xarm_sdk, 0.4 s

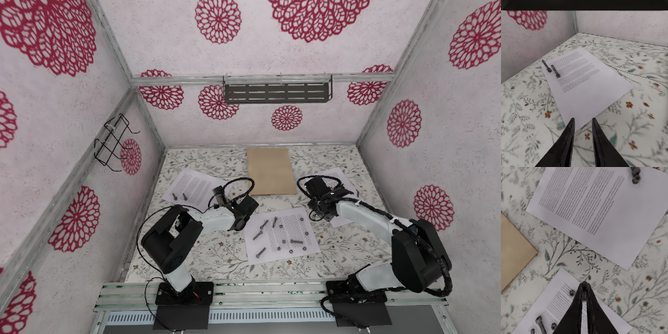R 293 -227 86, 40 -20 -90, -69 -71 -15, 7. L 321 207 83, 69 53 -50, 56 -82 -10, 25. Camera -125 61 880, 63 0 -77, -1 -100 -1
right.set_servo_cartesian([293.0, -227.1, 85.6, -170.6, -24.7, -48.1])
right.set_gripper_position(60)
left.set_servo_cartesian([321.1, 207.3, 82.9, -168.9, -59.5, 24.7])
left.set_gripper_position(226)

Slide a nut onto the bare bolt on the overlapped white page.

right.set_servo_cartesian([353.2, -324.5, 110.9, -163.1, -61.3, -63.8])
right.set_gripper_position(0)
left.set_servo_cartesian([255.9, 74.6, 78.4, -172.6, -46.7, -10.2])
left.set_gripper_position(230)
